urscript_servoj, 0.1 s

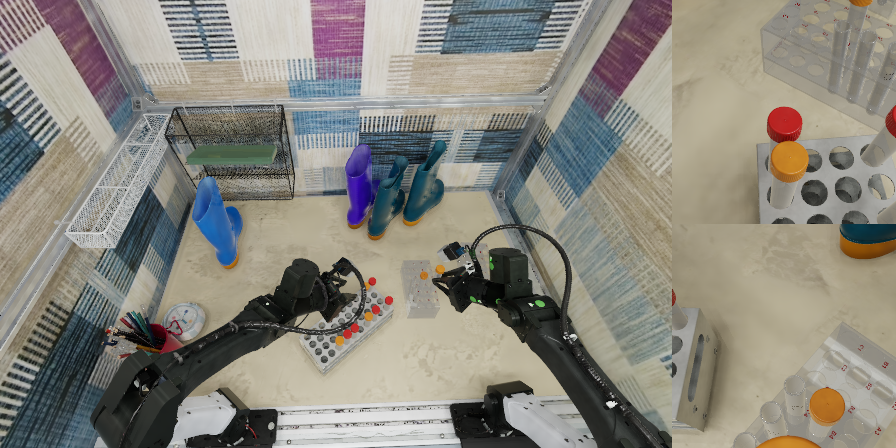R joints 6 53 41 -29 -27 -20, 273 -196 187, 60 52 -60, 64 -77 -2, 15. L joints -40 73 41 -1 15 11, 266 29 164, 45 -72 -53, -85 -53 0, 42. Camera -107 58 887, 63 -1 -78, -3 -100 -1
servoj([0.1081, 0.9229, 0.7106, -0.5056, -0.4662, -0.3529]) # right
rq_move(215) # right
servoj([-0.6937, 1.2672, 0.7125, -0.0186, 0.2689, 0.1849]) # left
rq_move(140) # left

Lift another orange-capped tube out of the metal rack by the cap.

servoj([0.0887, 0.9007, 0.6389, -0.4056, -0.4608, -0.3505]) # right
rq_move(228) # right
servoj([-0.6999, 1.2807, 0.6838, 0.0447, 0.2529, 0.1748]) # left
rq_move(138) # left
